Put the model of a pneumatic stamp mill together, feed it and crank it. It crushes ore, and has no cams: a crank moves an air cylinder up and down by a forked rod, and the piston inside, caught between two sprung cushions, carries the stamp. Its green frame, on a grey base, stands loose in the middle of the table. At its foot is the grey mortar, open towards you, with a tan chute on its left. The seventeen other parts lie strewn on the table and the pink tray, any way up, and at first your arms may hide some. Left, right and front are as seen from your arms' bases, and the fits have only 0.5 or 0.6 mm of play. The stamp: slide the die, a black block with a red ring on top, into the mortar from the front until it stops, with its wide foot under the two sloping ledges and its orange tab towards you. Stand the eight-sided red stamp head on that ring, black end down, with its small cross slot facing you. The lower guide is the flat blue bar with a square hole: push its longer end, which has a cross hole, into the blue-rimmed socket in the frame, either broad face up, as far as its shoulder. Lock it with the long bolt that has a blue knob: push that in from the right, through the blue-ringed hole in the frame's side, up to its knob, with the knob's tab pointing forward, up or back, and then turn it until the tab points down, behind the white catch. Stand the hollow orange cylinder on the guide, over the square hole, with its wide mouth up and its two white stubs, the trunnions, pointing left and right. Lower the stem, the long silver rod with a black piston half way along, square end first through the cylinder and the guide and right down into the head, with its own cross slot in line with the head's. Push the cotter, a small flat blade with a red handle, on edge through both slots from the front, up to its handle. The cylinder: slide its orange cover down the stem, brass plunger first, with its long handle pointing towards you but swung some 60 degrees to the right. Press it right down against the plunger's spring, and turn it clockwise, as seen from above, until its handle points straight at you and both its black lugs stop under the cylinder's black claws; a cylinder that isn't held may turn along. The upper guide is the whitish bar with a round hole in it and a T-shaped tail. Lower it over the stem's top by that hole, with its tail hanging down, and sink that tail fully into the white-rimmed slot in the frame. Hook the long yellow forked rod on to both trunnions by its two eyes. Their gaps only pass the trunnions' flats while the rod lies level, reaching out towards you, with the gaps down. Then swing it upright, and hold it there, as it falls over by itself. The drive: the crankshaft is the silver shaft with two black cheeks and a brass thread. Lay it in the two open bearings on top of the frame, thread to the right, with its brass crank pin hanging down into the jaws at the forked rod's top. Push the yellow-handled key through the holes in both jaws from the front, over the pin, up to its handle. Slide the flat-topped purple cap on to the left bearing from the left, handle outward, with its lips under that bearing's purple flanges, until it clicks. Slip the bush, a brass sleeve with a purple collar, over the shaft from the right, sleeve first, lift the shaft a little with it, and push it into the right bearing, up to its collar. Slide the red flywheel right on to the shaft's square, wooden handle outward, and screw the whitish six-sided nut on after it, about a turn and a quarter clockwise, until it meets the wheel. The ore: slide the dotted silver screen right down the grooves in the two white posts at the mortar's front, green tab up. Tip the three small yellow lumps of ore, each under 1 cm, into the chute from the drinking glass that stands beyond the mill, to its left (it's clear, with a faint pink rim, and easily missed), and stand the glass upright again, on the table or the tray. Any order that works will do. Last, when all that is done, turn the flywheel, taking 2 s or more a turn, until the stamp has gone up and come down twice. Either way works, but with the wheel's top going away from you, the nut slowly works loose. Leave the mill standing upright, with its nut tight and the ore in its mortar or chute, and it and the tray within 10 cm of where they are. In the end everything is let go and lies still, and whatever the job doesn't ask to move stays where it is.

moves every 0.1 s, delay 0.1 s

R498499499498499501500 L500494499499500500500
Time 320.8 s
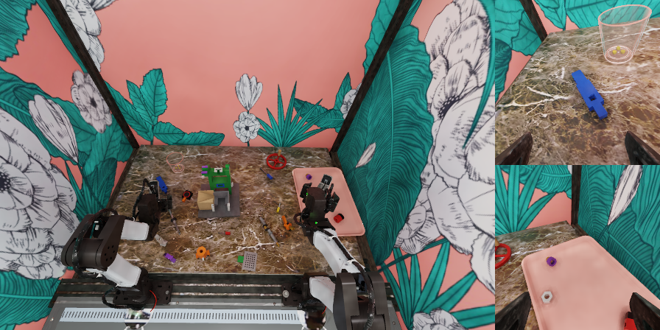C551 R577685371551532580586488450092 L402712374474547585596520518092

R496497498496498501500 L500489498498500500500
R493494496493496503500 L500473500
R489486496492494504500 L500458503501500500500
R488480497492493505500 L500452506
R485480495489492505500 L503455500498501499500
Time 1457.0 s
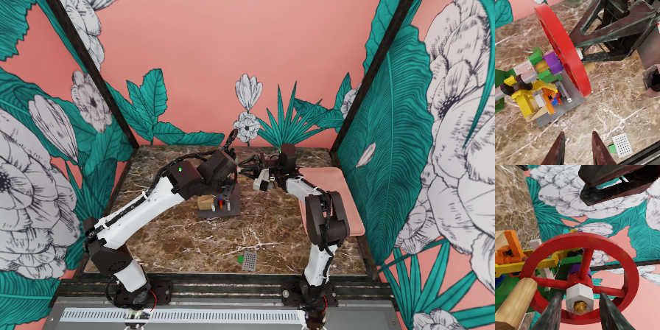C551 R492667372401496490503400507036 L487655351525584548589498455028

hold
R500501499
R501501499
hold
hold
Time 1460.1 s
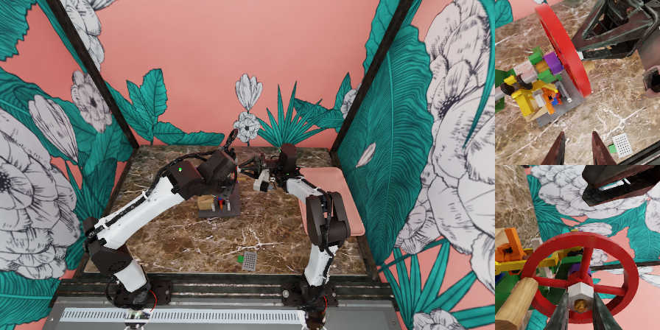C551 R492667372401496491503400506022 L487655351525584548589498455028

R500501500501500500494
R500501500501500500494
R500501500501499500504
hold
hold
R498501500
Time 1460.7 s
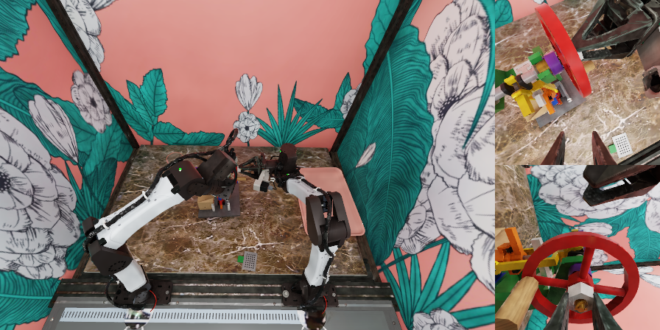C551 R492667372400496491503400505022 L487655351525584548589498455028

R497501500
R497501500490499499500
R497500500480499498500
R498500500465500497500
R498501500454499496500
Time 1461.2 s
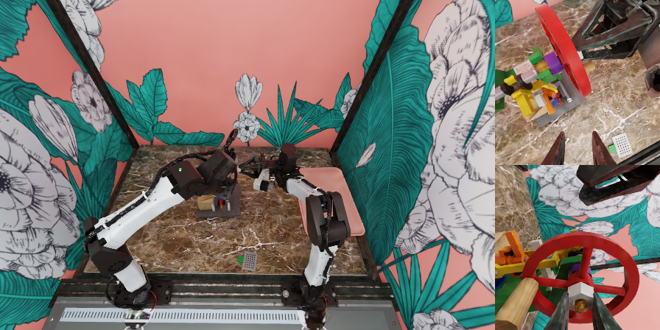C551 R492667372400497491502401515022 L487655351525584548589498455028

R498501500446499495500
R498501500443499494500
R498502500441499494500
R498501500440499494500
R498501499439499494500
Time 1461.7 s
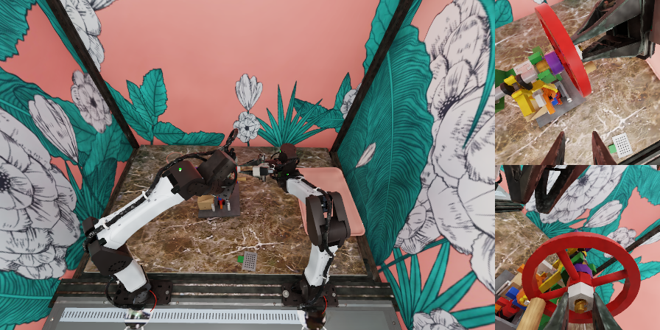C551 R492665370400498493497429570022 L487655351525584548589498455028

R498501500438499494500
R498501500438499494500
R498501500438499494500
R498500500438499494500
R498501500438499494500
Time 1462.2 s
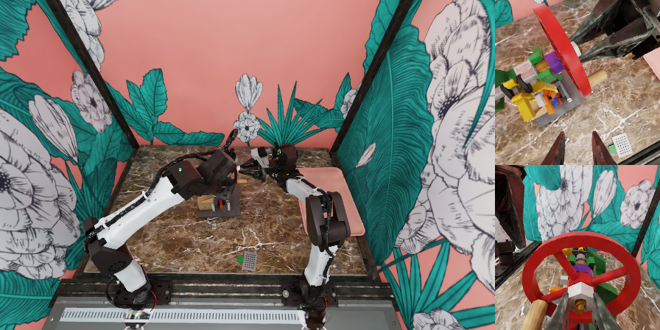C551 R492662370400500494494493600022 L487655351525584548589498455028

R498501499438499494500
R498501499438499494500
R498501499438499494500
R498501499438499494500
R498501499438499494500
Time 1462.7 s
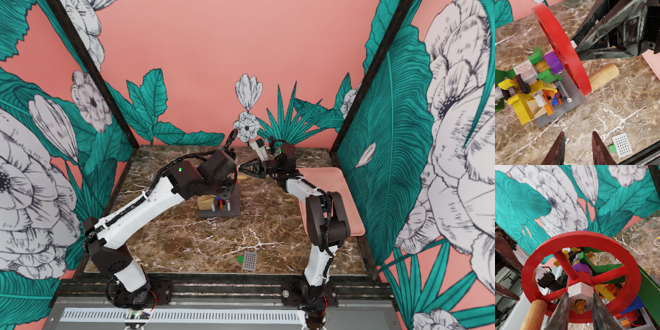C551 R492659372400502493496562578022 L487655351525584548589498455028

R498501499438499494500
R498501499438499494500
R498501499438499494500
R498501499445499495500
R499501499451499496500
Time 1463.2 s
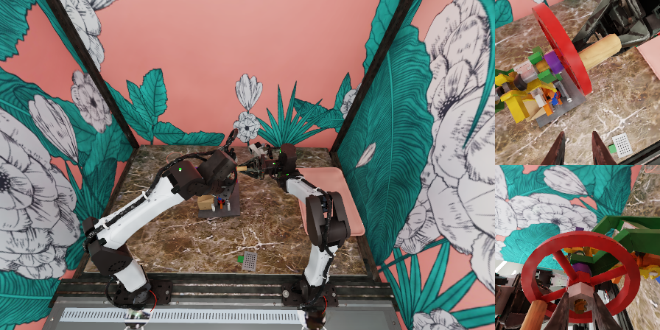C551 R492659375400503491502598518022 L487655351525584548589498455028

R498501499467499497500
R498501499481499498500
R498501499492499499500
R498501499496499500500
R498501499
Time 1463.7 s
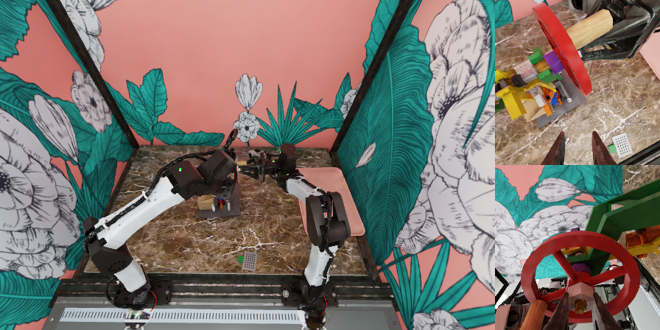C551 R492660376401503490505598483022 L487655351525584548589498455028

R498501499
R498501499
R498501499503499500500
R499501499503499500500
R500501500503499500500
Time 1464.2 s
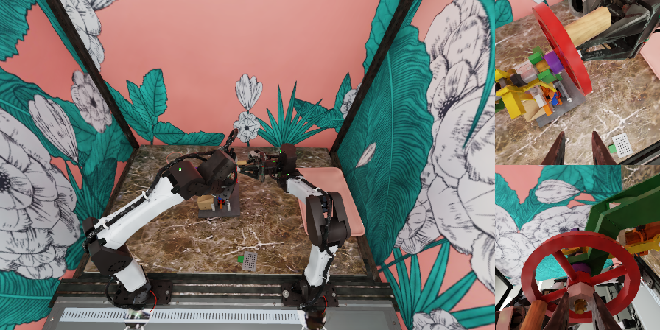C551 R492660376401503490505598480022 L487655351525584548589498455028

hold
hold
R499501499501499500514
R499500499500500500512
R499500500500500500508
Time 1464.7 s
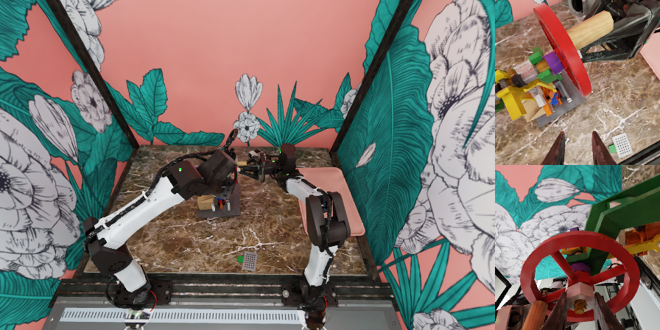C551 R492660376401503489505598481030 L487655351525584548589498455028

hold
hold
hold
hold
hold
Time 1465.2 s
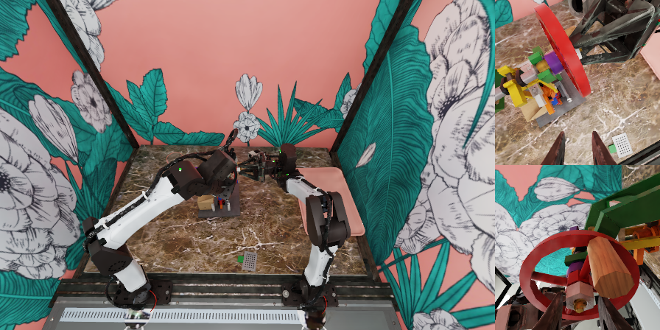C551 R492660376401503489505598481034 L487655351525584548589498455028

hold
hold
hold
hold
hold
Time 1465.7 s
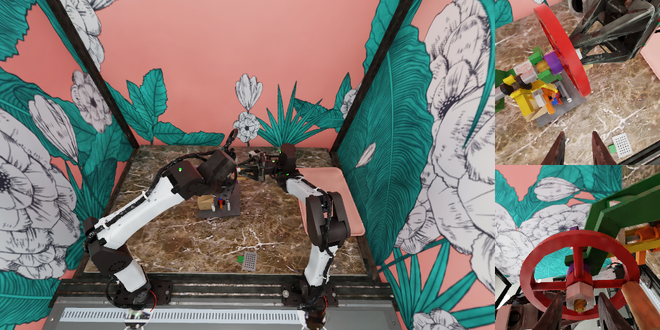C551 R492660376401503489505598481034 L487655351525584548589498455028

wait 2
R507500502
R513500502
R512500501
R514500501
R513500498
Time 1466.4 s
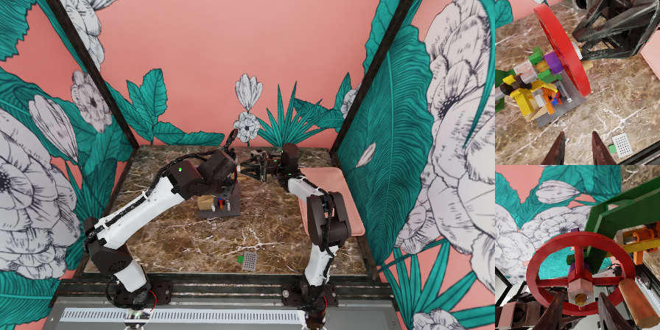C551 R494660377401503490505598481034 L487655351525584548589498455028

R512500497
R512500497
R512500496
R509499496
R504497495
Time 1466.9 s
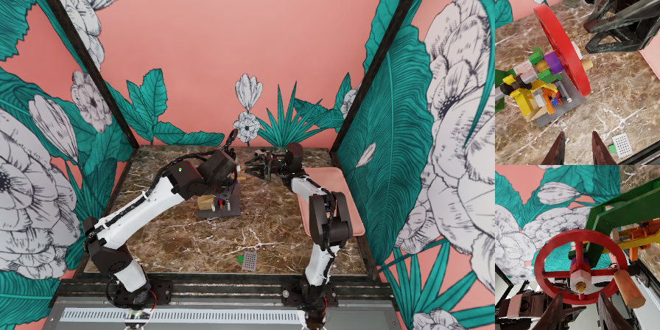C551 R498660378400503491505598480034 L487655351525584548589498455028

R500494494
R499494494
R500494495
R500494495
R501493495
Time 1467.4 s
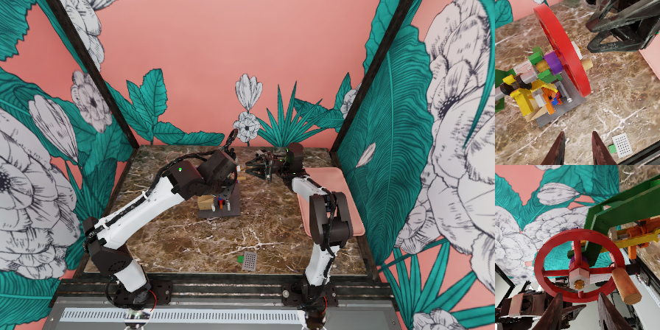C551 R499660378400503491505598479034 L487655351525584548589498455028

R500493495
R501493495
R501493495
R501493496
R500493495
R500493495
R501493495
R501493496
R501493495
R501494490503499501510 L493499501501499498500
R501495484503499502510 L485498502502499497500
R502492476501499502506 L472501500502498496500
R502486471499500501500 L463500498502498495500
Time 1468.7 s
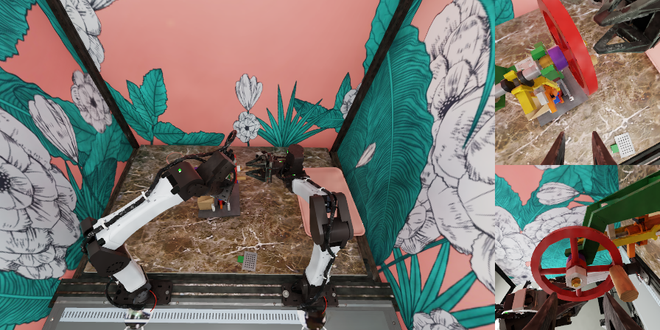C551 R499661377400503491505597478043 L485657351524585547590499456028

R502480472499499500500 L468498497502499495500
R504483473501501500500 L469499498502499496500
R507494476501503500500 L470503499502499497500
R509508477499505499500 L464508499
R507509487499504499500 L475504499
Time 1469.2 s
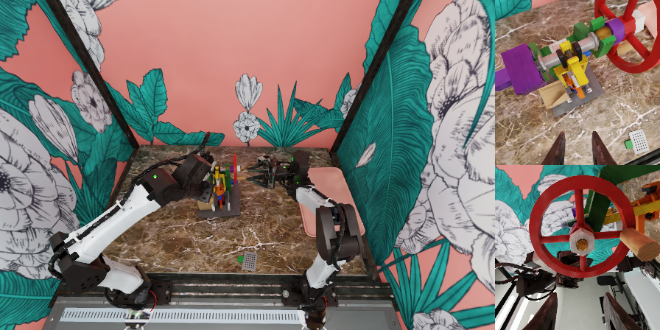C551 R501657366400502491504597476044 L467660351522584549593497462028

R509515487501506499500 L476501499502500498500
R513524484502509498500 L475502499503500498500
R516535478501510498500 L467507498502499498500
R512524484503508498500 L474504499
R510523485505507497500 L476502499502501498500
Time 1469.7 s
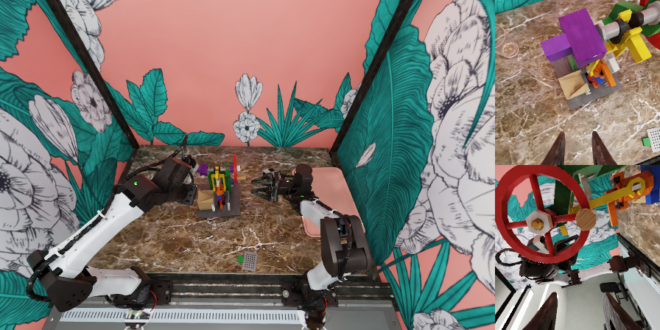C551 R505667359400504499504596472044 L453663350519584550595498467028

R510524483506508496500 L476504500502501498500
R512533477505508496500 L468508498501501499500
R510527482504507496500 L475505499
R501528484505504493500 L476503499502502499500
R494529483507501490500 L475505499502502499500
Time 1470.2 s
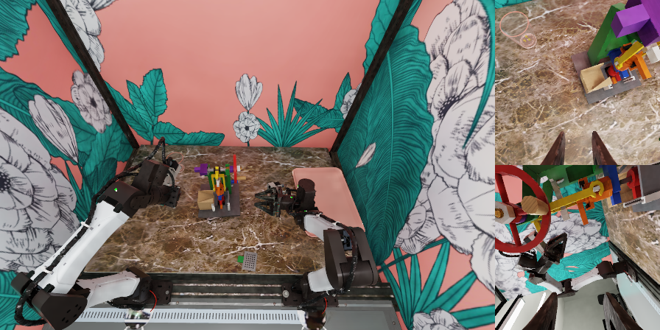C551 R508678352401509509506596473044 L439665350517584552596498472028

R489536477507500488500 L468508499502501499500
R489533478504499490500 L476505499
R484528487505497488500 L477504499503502499500
R480519498509495486500 L474504500502502499500
R477513503511493485500 L471506500
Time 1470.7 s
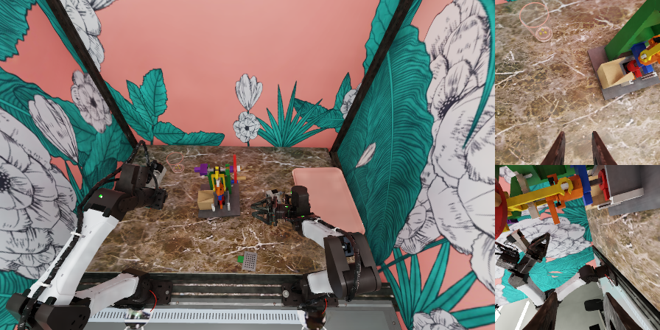C551 R504688347403521510519596479044 L426668349514584552597499477028

R475516499512490483500 L468506499502502500500
R475523491511489480500 L469507498502503500500
R477528482509486478500 L473508498501503500500
R480527478509485478500 L478508500500504499500
R486525476509483478500 L489508501500506499500
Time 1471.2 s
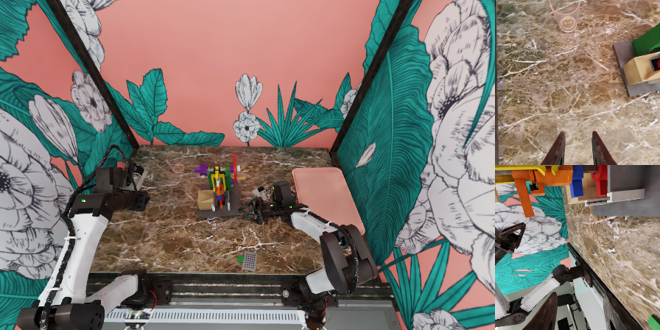C551 R492693344409541501541591496044 L409672348509585553599500484028

R490523473509482479500 L495508501499506498500
R494521470508481480500 L501506501499505498500
R497520468507480480500 L504502501500505498500
R501518467506479481500 L505500501500504498500
R503515467506478482500 L504500500500503498500
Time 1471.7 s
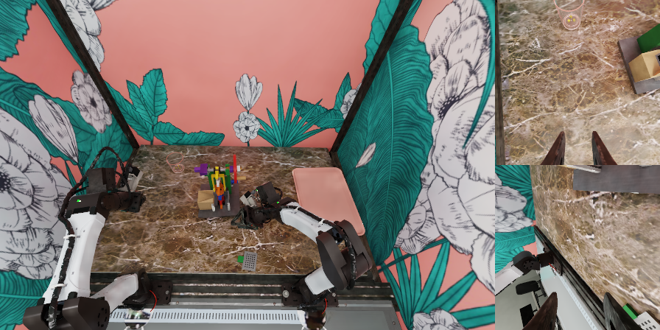C551 R486700334423562489560578518044 L406673348510585552598500482028

R507513466505477483500 L503500500
R510511464505476483500 L503499500
R512508464504475484500 L504499500
R514506463503475484500 L504499501499501498500
R516504464502474485500 L504499500
